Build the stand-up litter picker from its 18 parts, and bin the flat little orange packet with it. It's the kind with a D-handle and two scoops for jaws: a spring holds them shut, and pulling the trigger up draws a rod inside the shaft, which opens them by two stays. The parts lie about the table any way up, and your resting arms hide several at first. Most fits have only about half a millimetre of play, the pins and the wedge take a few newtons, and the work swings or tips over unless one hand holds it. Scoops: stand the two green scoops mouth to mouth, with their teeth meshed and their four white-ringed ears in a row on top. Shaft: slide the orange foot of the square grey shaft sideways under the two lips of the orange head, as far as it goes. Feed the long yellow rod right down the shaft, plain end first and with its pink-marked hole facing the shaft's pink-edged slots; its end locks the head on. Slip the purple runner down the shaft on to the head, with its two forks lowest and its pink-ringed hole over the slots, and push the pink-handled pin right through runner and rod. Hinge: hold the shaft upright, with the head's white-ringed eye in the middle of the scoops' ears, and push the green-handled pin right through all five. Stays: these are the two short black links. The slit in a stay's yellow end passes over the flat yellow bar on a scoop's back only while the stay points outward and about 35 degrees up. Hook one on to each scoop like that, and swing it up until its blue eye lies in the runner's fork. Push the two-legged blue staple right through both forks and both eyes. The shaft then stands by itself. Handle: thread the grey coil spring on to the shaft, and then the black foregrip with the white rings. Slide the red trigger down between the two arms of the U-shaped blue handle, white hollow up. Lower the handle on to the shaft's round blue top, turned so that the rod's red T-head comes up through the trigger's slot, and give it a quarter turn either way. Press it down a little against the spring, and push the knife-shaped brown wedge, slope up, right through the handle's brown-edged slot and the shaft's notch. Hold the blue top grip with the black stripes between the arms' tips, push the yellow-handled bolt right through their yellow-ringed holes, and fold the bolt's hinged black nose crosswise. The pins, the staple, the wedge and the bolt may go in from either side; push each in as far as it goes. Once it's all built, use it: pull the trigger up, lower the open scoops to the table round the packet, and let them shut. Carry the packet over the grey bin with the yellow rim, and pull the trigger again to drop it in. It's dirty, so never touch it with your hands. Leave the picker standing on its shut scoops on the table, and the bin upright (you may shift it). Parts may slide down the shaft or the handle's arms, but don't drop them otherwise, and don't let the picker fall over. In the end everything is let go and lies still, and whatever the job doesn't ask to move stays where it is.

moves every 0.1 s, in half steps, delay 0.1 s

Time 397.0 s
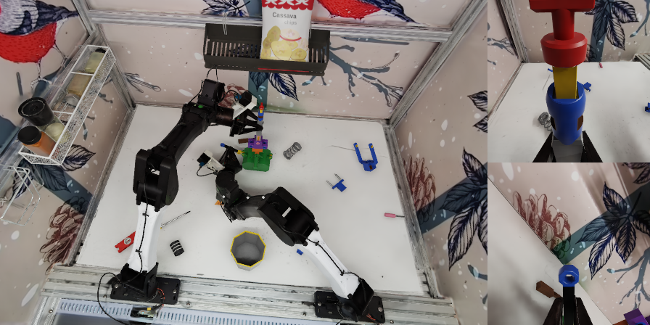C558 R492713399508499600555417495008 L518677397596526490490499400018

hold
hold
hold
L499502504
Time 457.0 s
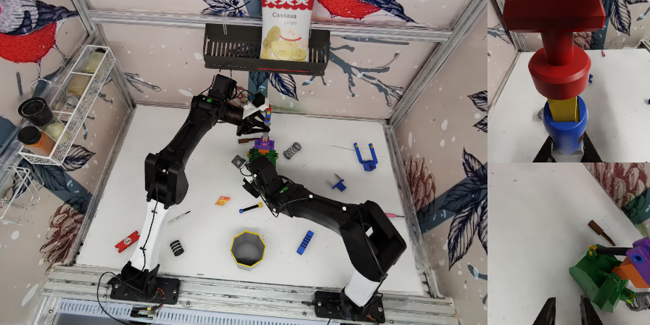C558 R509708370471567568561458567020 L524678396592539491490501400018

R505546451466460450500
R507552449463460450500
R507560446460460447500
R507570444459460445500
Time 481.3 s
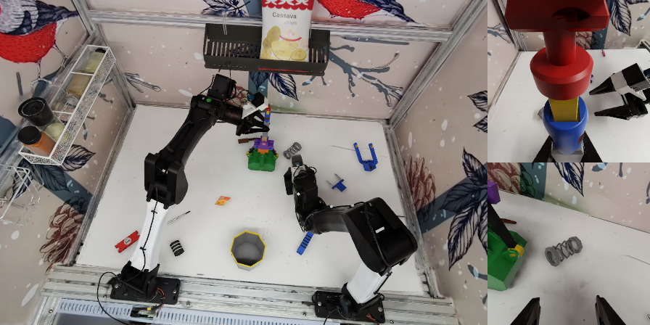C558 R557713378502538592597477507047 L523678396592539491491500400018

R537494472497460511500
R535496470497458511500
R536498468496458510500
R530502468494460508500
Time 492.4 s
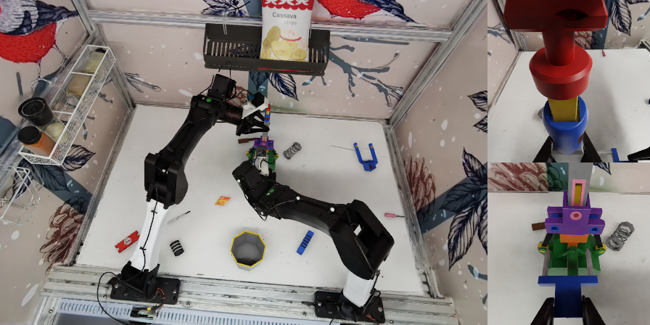C558 R518704373508555583600498492023 L523678397592539492491501400018

R510478516510508502490
R507480516508506500490
R504482513507506502490
R503486509506504503490
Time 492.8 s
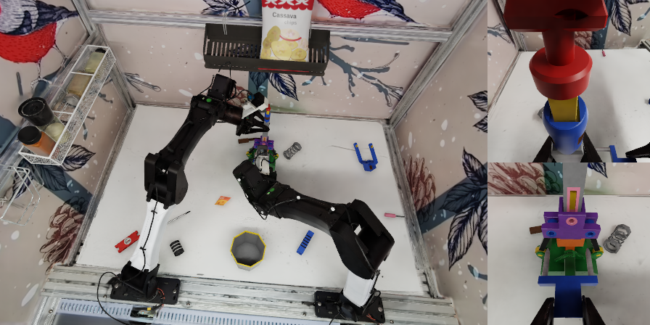C558 R519703374510553584599498490023 L523678397592539492491501400018

R501494504
hold
hold
hold
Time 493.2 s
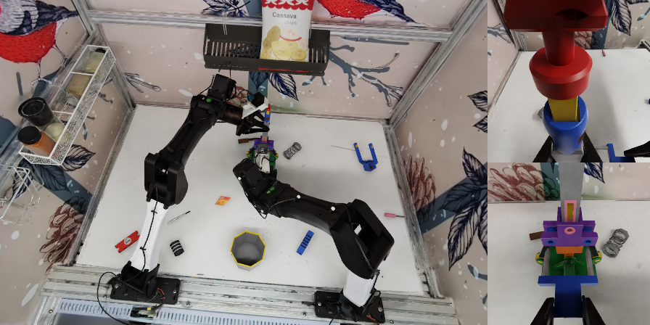C558 R519702375510552585599499489023 L523678397592539492491501400018

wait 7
R503504500
R507504504
R507504507
R504504507
R500506506
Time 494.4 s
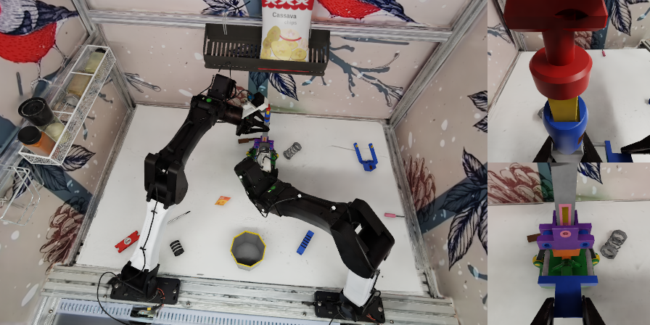C558 R520701376511551585599500487023 L523678397592539492491501400018

R496506507
R494506508
R493506510499494499490
R493504510499494499490
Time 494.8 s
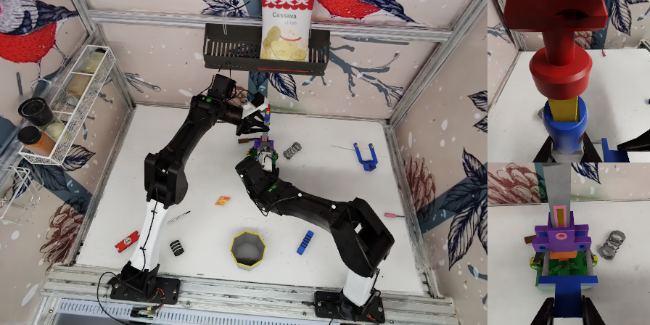C558 R521702377512551585599499486023 L523678397592539492491501400018

R491500511500494500490
R491498511
R491498511
R490498510
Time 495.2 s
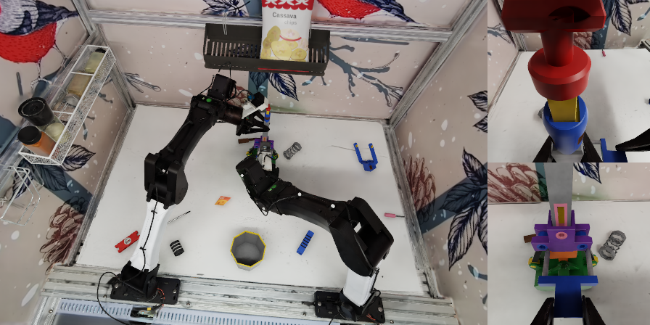C558 R521703377512552585599498487023 L523678397592539492491501400018

R491496508
R493496510
R493494510
R494494508
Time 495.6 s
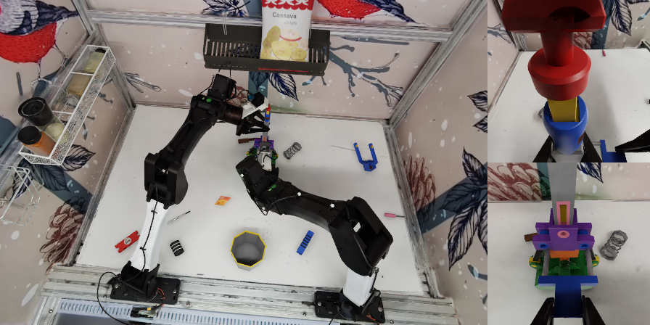C558 R521703378511552585599498489023 L523678397592539492491501400018

R494492506
R496492504
R496492504
R496492504
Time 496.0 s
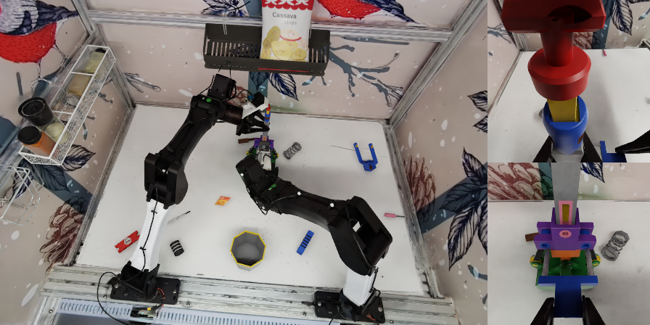C558 R520703378510552584599498489023 L523678397592539492491501400018

R497492503
R497494503
R500494503
R500494503
R500494503
R499494501
R500494503
R500494503
R500494503
R501496501
R501496501
R501496501
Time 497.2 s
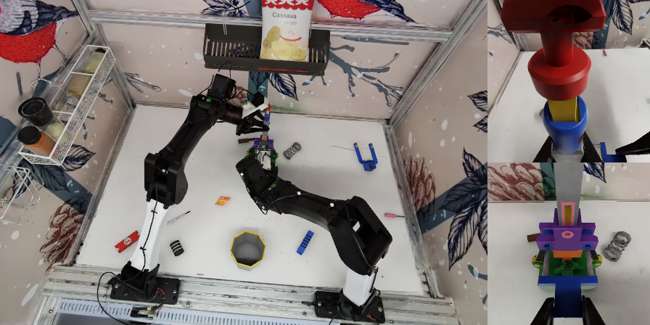C558 R520703378509552585599499490023 L523678397592539492491502400018

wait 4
R501498496
R502498493503500500490
R500498492
R500496489
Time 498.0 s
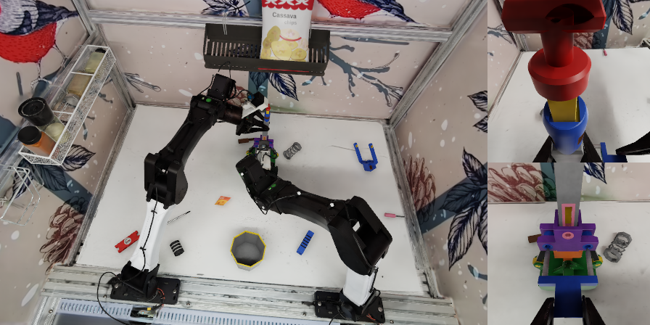C558 R519702379509550586599501489023 L523678397592539492491502400018

R503502483
R503502483
R503502486
R504502490
R504502490
R504502493
R503502494
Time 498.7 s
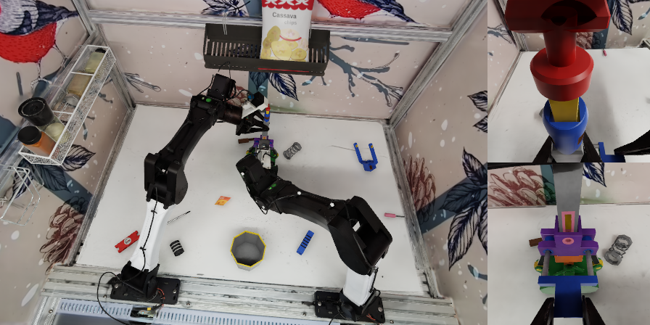C558 R519702379509550586599500489023 L523678397592539492491502400018

R504502496
R504502496
R502504493
R502508490496498496490
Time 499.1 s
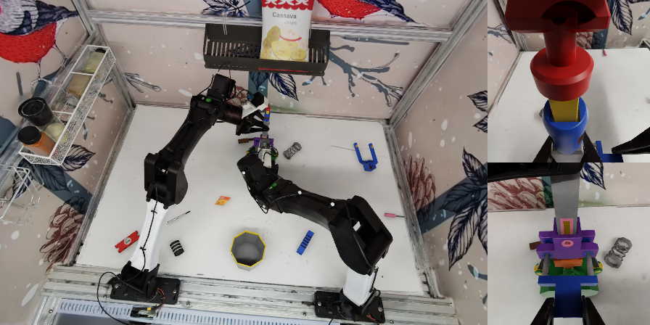C558 R520701380509549587599501489023 L523678397592539492491501400018

R502508490496498496490
R502508490496498496490
R502508490
R502508490
R502508490
R504508490
R506508492
R507508493
R507508493
R504508493
R504508493
R506508494
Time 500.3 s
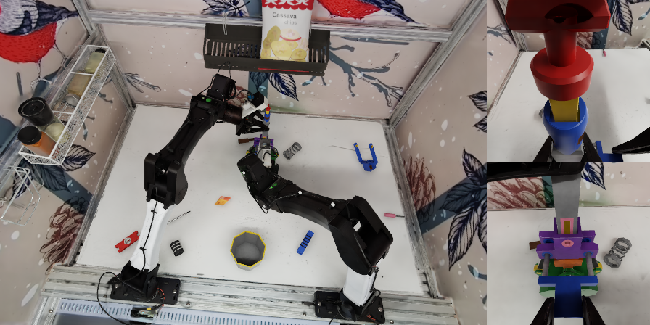C558 R520701380509549586599501490023 L523678397592539492491501400018

R506508494
R504508496
R503506497
R504506499
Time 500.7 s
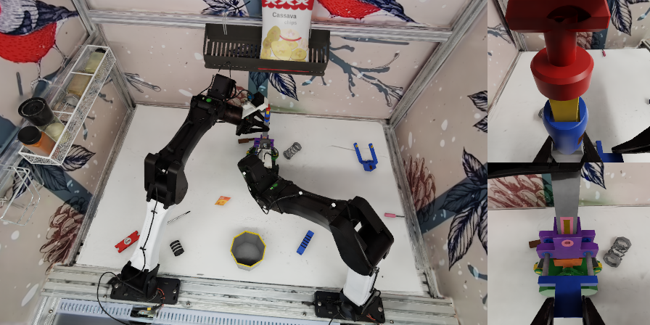C558 R520701379509550586599500490023 L523678397592538492491501400018

R504506499
R501506499
R501504499
R501504499
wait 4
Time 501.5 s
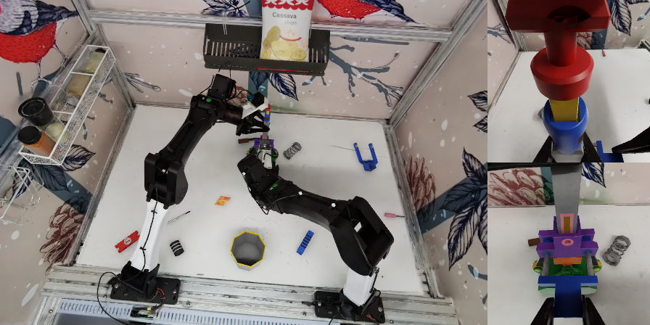C558 R520701379509550586600499490023 L523678397592538492491501400018

hold
R501502504499498499490
R503502506497494500490 L501500499
R503502509497494500490
R501502513497492500490 L501502496
R501498518499494501490 L501502496499500501490
R501498521 L501502496
R501498524 L503500497
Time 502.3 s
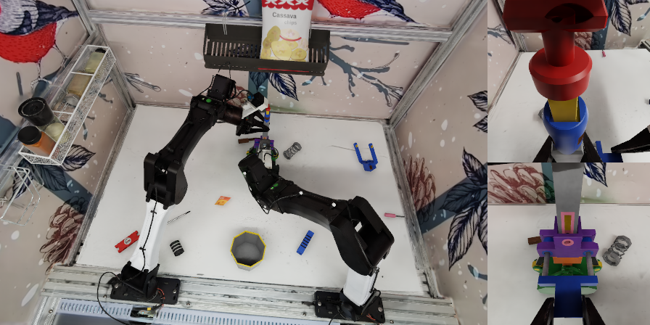C558 R520702380508551586600499492023 L523678397592538492491501400018

R501496527 L504500496497502500490
R501498524 L504500496
R500498523 L504500496
R501498521 L503500494
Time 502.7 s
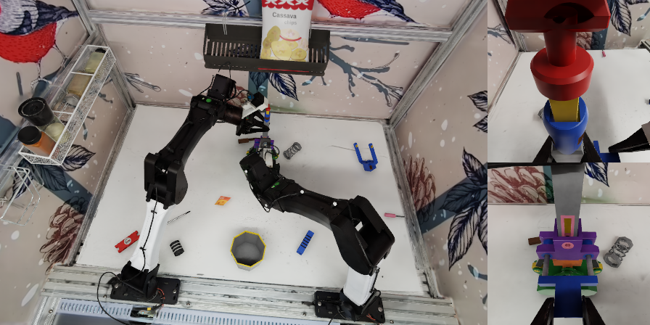C558 R521702380507552585600499493023 L523678397592538492491501400018

R501498521 L503500494
R500498520 L503500494
R500498520 L503500494
R498498518 L501500496
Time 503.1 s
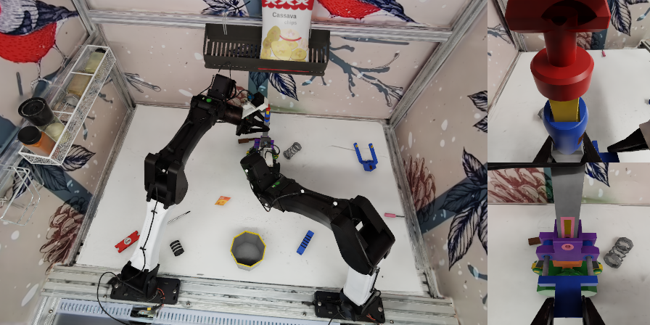C558 R521702381506552585600499493023 L523678397592538491490501400018

R498498513
R498498507
R499498504
R497498503
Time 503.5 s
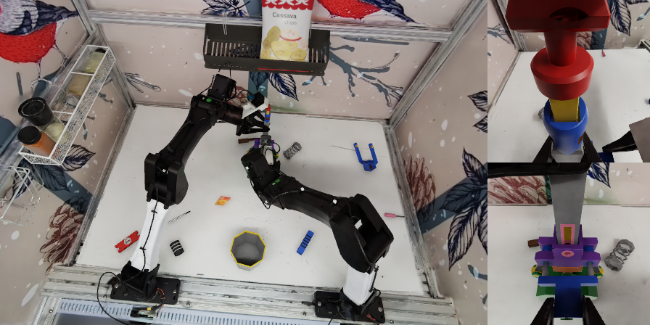C558 R521702383506552585600499493023 L523678396592538491490501400018

R497498503
hold
hold
hold
hold
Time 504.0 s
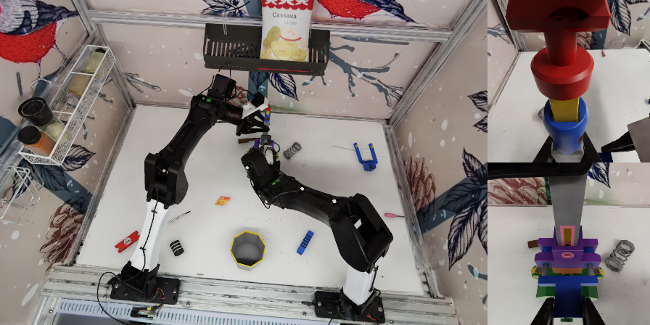C558 R521702383506552585600499493023 L523678396592538491490501400018

R500498506 L501500496
R500496511503502500490 L503502494
R501496516 L503500492496502499490
R501494518 L504502490
R501494518501504501490 L504502487494502500490
R502492523 L506502486492502500490
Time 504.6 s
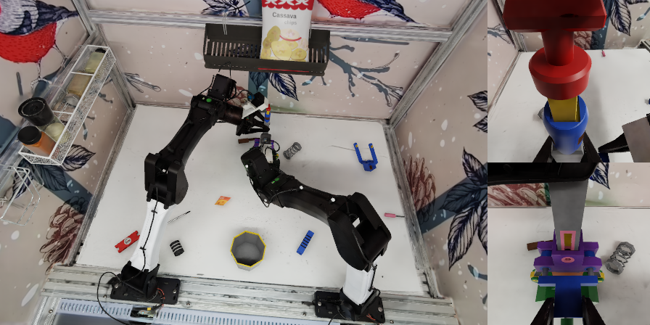C558 R521702385507552585600499492023 L523678397592538491490501400018

R502494520 L506502486494502500490
R503494509 L506502486494502500490
R501492507 L506502486494502500490
R500494506 L505502485494504500490
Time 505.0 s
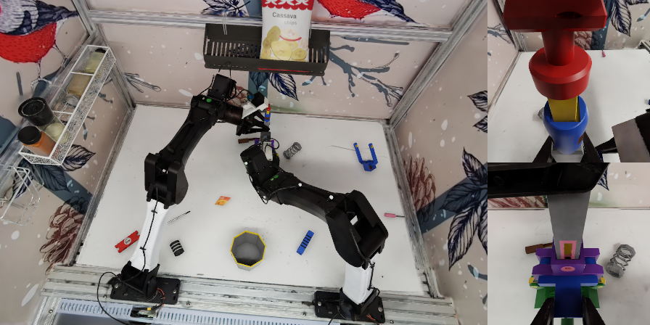C558 R521702386508552585600499491023 L523678397592538491491500400018

R500494506 L505502485494504500490
R500494506 L505502485494504500490
R500494506 L504502487494504500490
R500494506 L504502487494502500490
R500494506 L503502486494502500490
R500494506 L503502486494504500490
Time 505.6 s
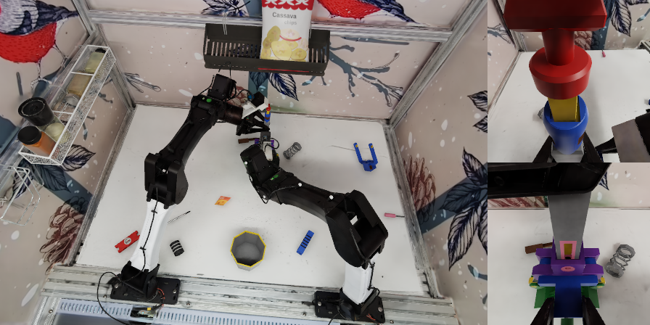C558 R521702386508552585600498491023 L523678397592538492491500400018

R500494506 L506502486494504500490
R501494504 L504502487494504500490
R501494504 L504502487494504500490
R501494504 L504502487494504500490
R500494506 L504502487494502500490
R501494504 L504502487494502500490
R501494504 L504502487493502501490
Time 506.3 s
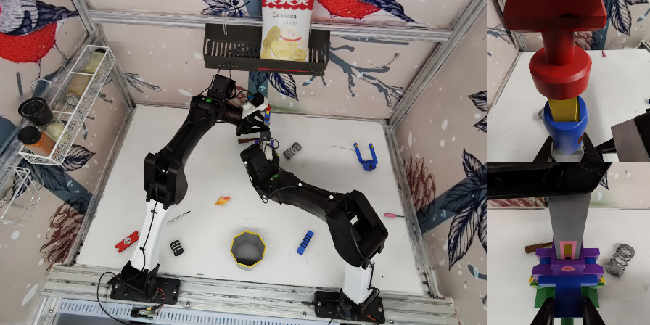C558 R521702386508552585600498491023 L523678397592538492491501400018

R500496503 L503502492496502501490
R500500500500500500490 L499502496
R500500500500500500515 L497500500499500501490
R501500501501500501515 L497500503
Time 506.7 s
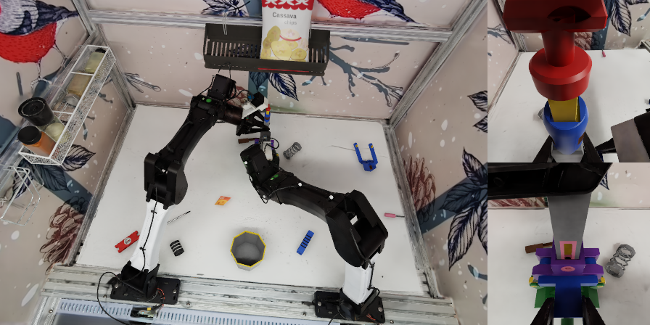C558 R521702386508552585600498491023 L523678397592538491490500400018

R501500501501500501513 L496500504501498501490
R493500493 L494500517507496502490
R487502490 L493500521508494500490
R486502488 L493498521508494500490
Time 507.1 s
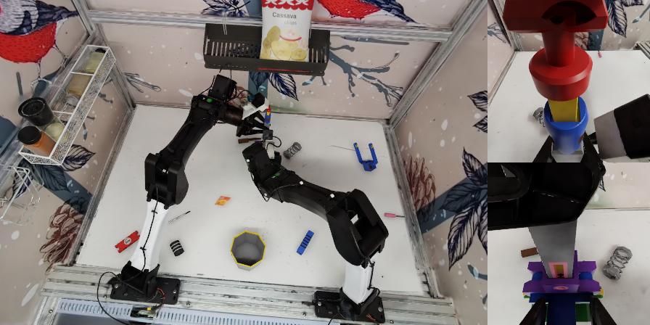C558 R523702388510552585599499489037 L523678395592538489489498401018

R487502490 L493500521508494500490
R492502491 L493500521508494500490
R493502493 L494500520508494500490
R495502491 L494500520510494502490
R496504493 L494500520510494502490
R497506491 L494500520510494502490
R500506492 L494500517508496503490
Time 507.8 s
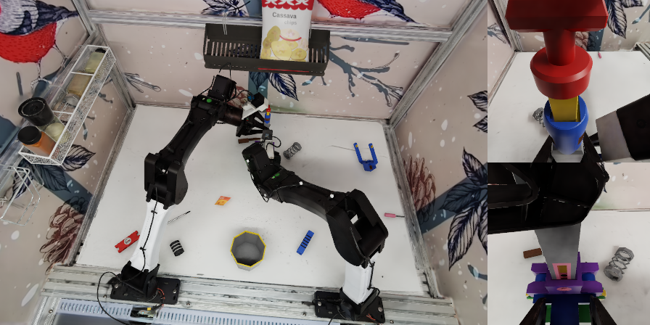C558 R522701388509551586599500490037 L523678395592537489489498401018

R500504494 L494500517508496503490
L495500515508496503490
L495500515508496500490
L497500514508498500490
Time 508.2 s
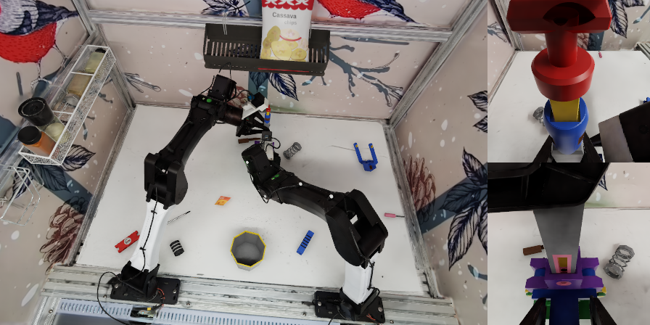C558 R522702387509551585600499490037 L523678395592538490490497401018

L498500513508498500490
L498500510507498502490
L500500508506500500490
L501498507506500500490
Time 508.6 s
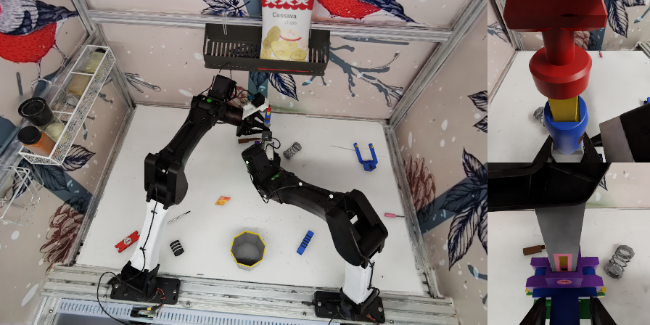C558 R522702387509551585600499490037 L523678395592538490490498401018

L500498506
L500498506507500499490
R500496500 L500498506507500499490
R500496500 L499498504
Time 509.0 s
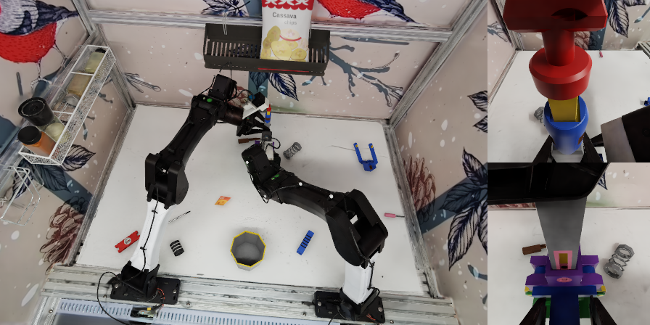C558 R522703387509552585600499490037 L524678395592539490490498401018

R500494500 L499498504
R500494500 L499500504
R500494500 L499500504
R499494501
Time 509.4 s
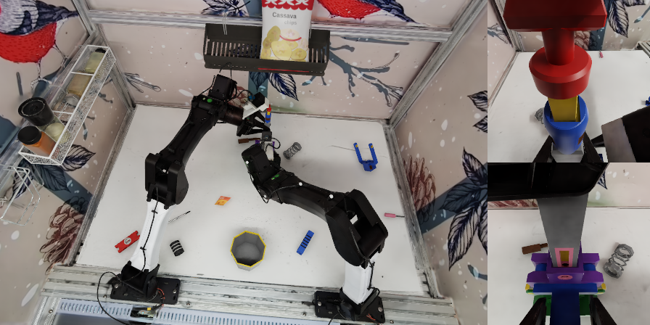C558 R522703387509552585600498490037 L524678396592538490490499401018

R499496501
R499496501
R499496501
R499496501
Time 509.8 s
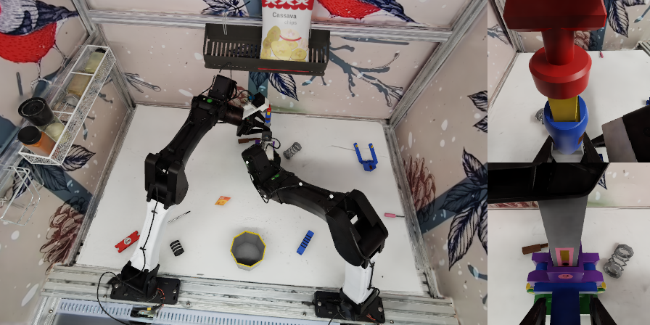C558 R522702387509552585600498490037 L524678396592538490489500401018

R499482490
R498468480
R506452463500506500500
R519446451500512500500
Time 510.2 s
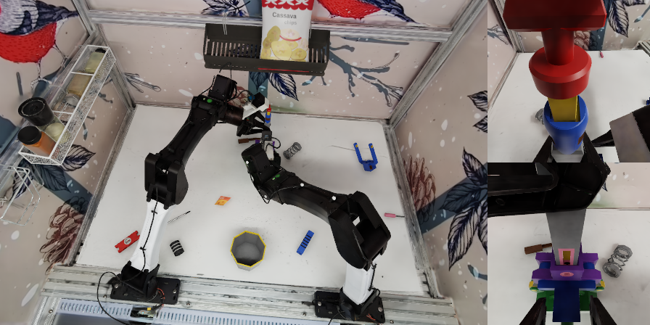C558 R521698384508552585600499492037 L524678396592538490489500401018

R550474452499526499500
R579506458499536499500
R590536466496540496500
R598552467493544496500
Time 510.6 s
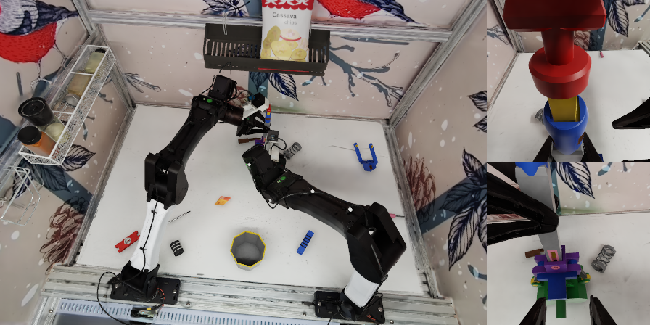C558 R527692377515550585598501482037 L524678396592538490489500401018

R601546467496546496500
R600536471499544499500
R604530470501546499500
R605530468501548499500
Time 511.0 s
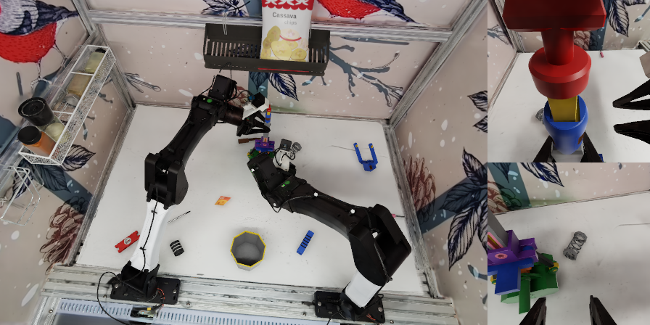C558 R539697373530552580593500464037 L524678396592538490489500401018

R600530468500544497500
R601532464501546496500
R604534461500546494500
R598532464500544494500
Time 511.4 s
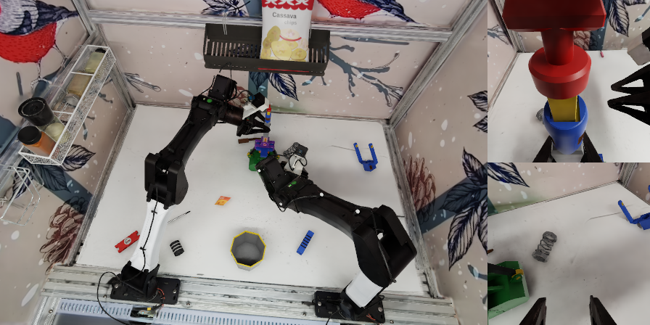C558 R552701369545552572585501447037 L524678396592538490490500401018

R601530461500544494500
R603530460500546494500
R598528458500542494500
R600530457499544493500
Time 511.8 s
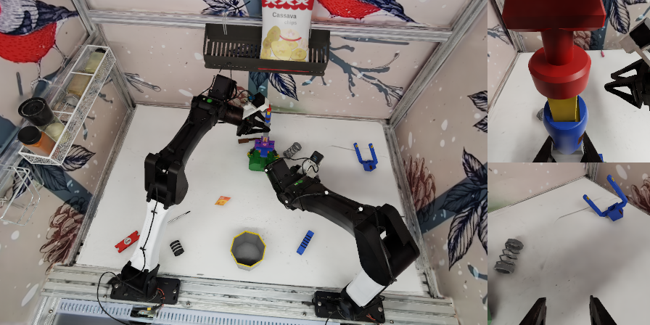C558 R564704365558553562573502431037 L524678396592538491490501401018

R603530454499544493500
R597528457497542491500
R599532452496542490500
R599532452496542490500
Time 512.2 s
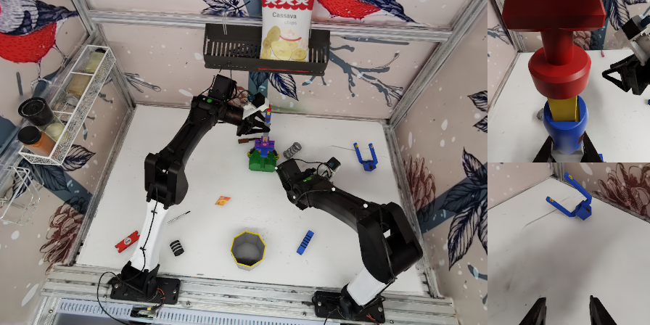C558 R577706361568553551558503419037 L524678396592538491490501401018

R594534451495540489500
R596536450492540489500
R597540448490542487500
R592540448489540488500
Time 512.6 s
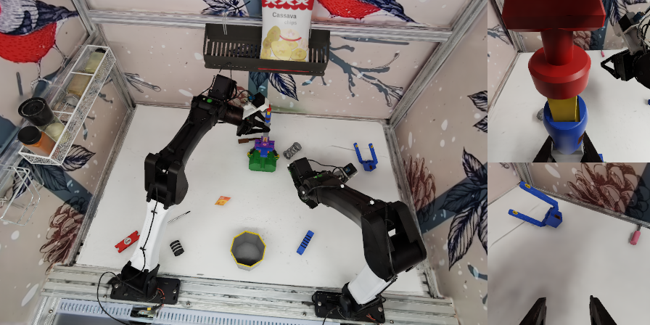C558 R590709357576553538541506409037 L524678396592538491490501401018

R593542447488540487500
R593540444488540487500
R587538447486536488500
R589540445486538488500
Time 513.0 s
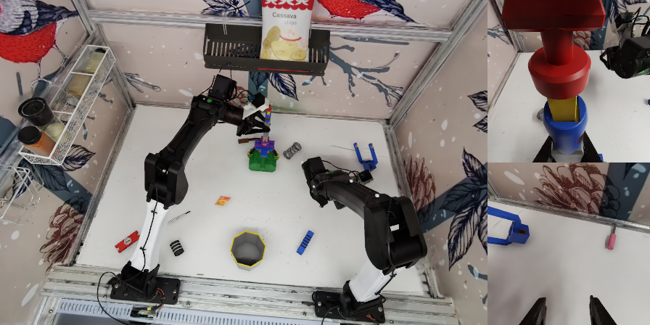C558 R603712352582553522522506403037 L524678396592538491490501401018

R585538447487536490500
R577536448486534491500
R557528456486524491500
R547526460486520491500
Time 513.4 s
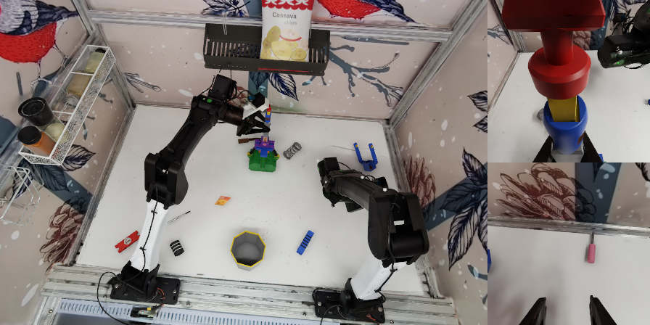C558 R614716347584553507505506400037 L524678396592538491490501401018

R543524464486518491500
R540524464485518493500
R537522467485516493500
R533518471485514493500
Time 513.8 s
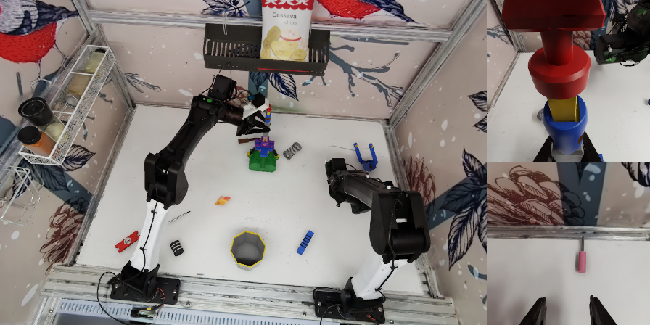C558 R619718345585553501497505400037 L524678396592538491490501401018

R529516475487512493500
R527516477487512493500
R526516475487510493500
R526516478486510494500
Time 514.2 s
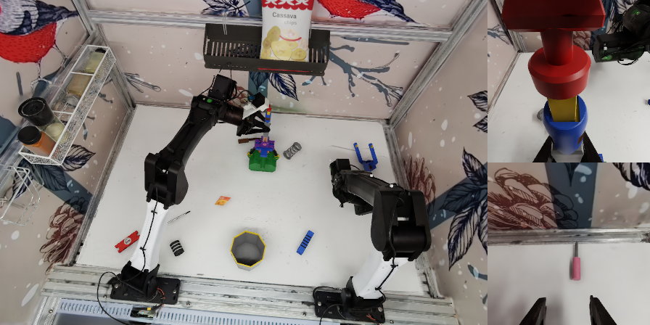C558 R622719343585553497493505400037 L524678396592538491490501401018

R522514479486508494500
R516512482486506494500
R512512483487504493500
R512512483487504493500
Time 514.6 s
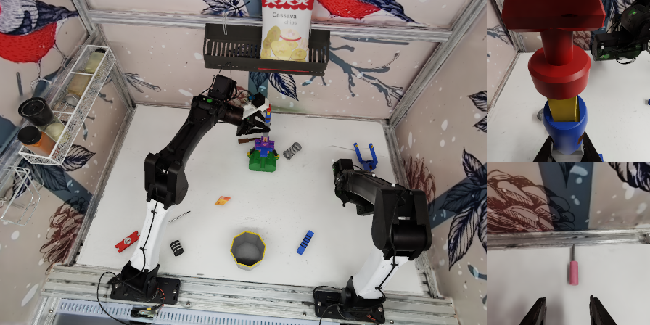C558 R623719343585553495491505401037 L524678396592538491490501401018

R510512482486504494500
R510512482486504494500
R510508485489504494500
R506502489493502496500
R504496496
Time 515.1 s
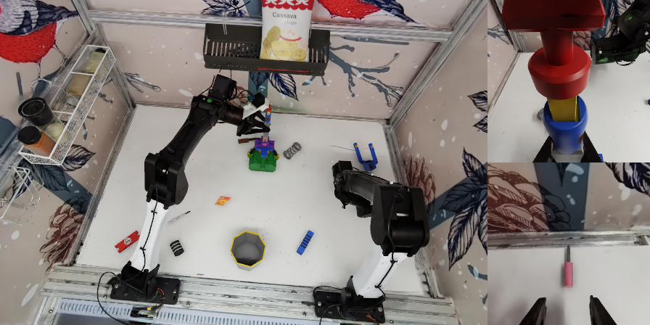C558 R624721341586551491490500401037 L524678396592538491490501401018

R501496499
hold
hold
hold
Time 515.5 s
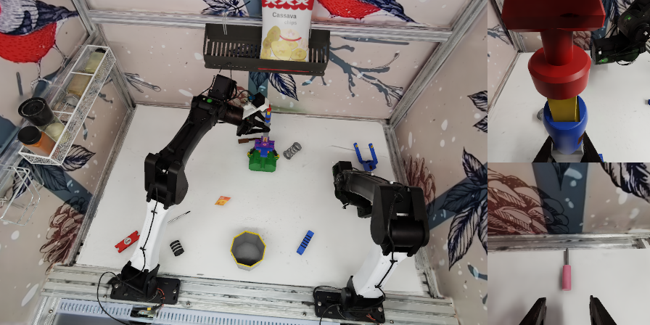C558 R624720341586550491490500401037 L524678396592538491490501401018

hold
R513518502
R525536501
R524536502
R523542500
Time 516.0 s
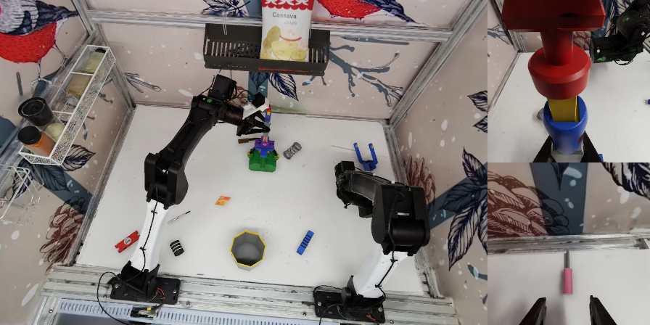C558 R628723340586550489487500401037 L524678396592538491490501401018

R518538505500498500500
R520538503
R516532502
R514528500
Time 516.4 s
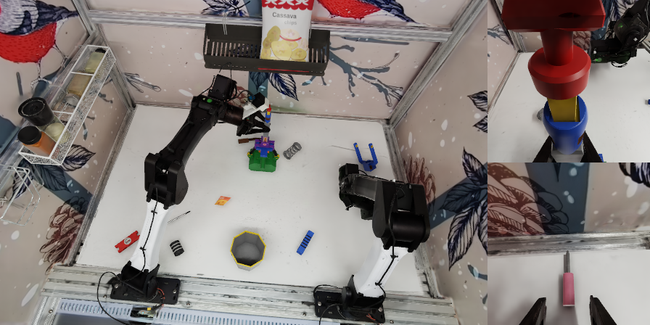C558 R631727341586550489486501401037 L524678396592538491490501401018

R510524502
R510524499
R510524499
R510524499
